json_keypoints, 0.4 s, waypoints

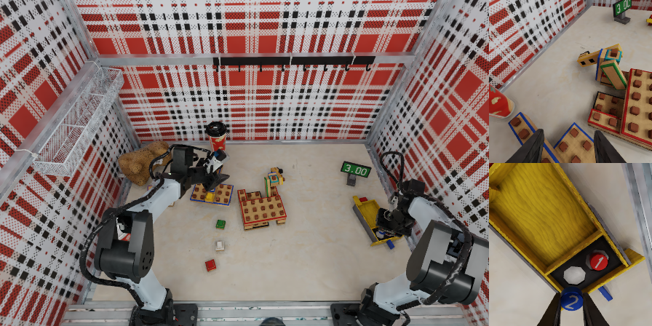R 259 -435 67, 15 -6 -99, -41 -91 0, 22. L 434 134 181, 51 -69 -51, -84 -52 -15, 47. Camera -122 57 899, 64 0 -77, -1 -100 -1
{"right": {"points": [240.6, -427.2, 185.4, 267.3, -415.9, 67.1, 250.1, -454.0, 66.9]}, "left": {"points": [372.2, 217.2, 242.0, 405.5, 117.0, 175.7, 462.3, 151.8, 185.9]}}

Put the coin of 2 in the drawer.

{"right": {"points": [241.6, -430.3, 171.1, 266.3, -425.7, 52.9, 253.6, -451.9, 52.8]}, "left": {"points": [372.3, 217.2, 241.9, 405.5, 116.9, 175.6, 462.5, 151.9, 185.8]}}
